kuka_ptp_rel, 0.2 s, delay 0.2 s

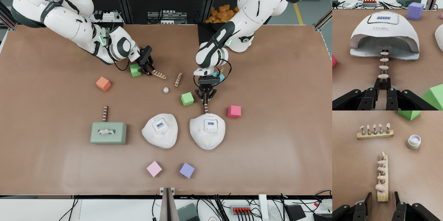R joints -14 39 60 -145 -147 156 110, 229 -98 19, 24 53 -81, 91 -43 -1, 46. L joints -13 23 -28 -141 123 132 -153, 467 248 40, 79 3 -62, 3 -100 -2, 17. Camera 872 2 1065, -32 0 -95, 0 100 0

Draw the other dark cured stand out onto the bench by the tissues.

L: PTP_REL {A1 0.42, A2 -2.73, A3 -1.77, A4 1.16, A5 1.61, A6 4.84, A7 3.38}
L: GRIP(0.4)
